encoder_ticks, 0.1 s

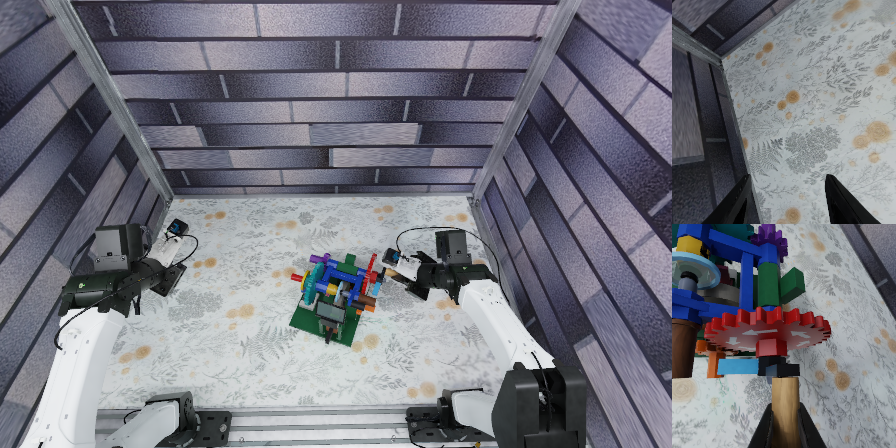R joints 3 72 52 -36 -31 -61, 307 -202 173, 45 54 -71, 89 -38 27, 17. L joints 6 60 68 -55 0 35, 285 335 272, 67 7 -74, -35 -85 -39, 56. Camera -115 -36 903, 63 -1 -78, -2 -100 0
2087,2872,2637,1644,1694,1360,17,2118,2730,2819,1417,2049,2449,56

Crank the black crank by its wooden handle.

2106,2837,2603,1652,1704,1389,0,2118,2730,2819,1417,2049,2449,55
